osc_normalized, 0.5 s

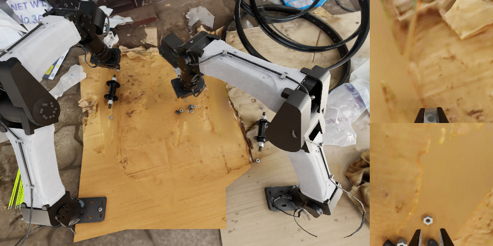R 383 -17 42, 15 6 -99, 35 -94 0, 20. L 534 270 31, 24 -4 -97, -16 -99 0, 13. Camera 76 7 547, 35 -2 -94, -5 -100 1

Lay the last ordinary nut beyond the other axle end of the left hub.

[-0.013, 0.012, -0.024, 0.000, 0.000, 0.000, 0.57, 0.000, 0.001, -0.074, -0.003, 0.000, 0.003, 1.00]
